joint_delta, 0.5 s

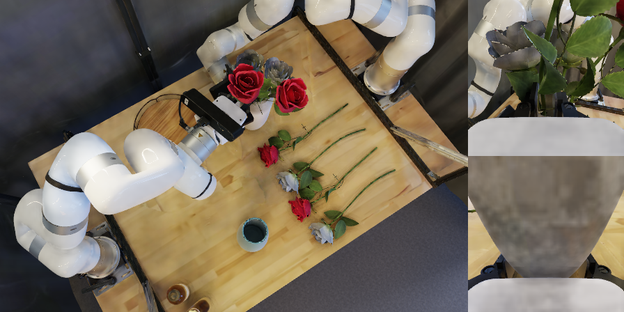R joints 139 -61 -177 97 46 96 -151, 105 -84 23, -96 -2 -27, -2 100 0, 76. L joints 21 31 -17 43 -8 -79 6, 108 -60 279, 26 -97 -1, -96 -26 6, 17. Camera -252 230 1258, 23 -15 -96, -55 -84 0

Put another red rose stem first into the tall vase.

R500500500500500500500490 L499505501502501497501516
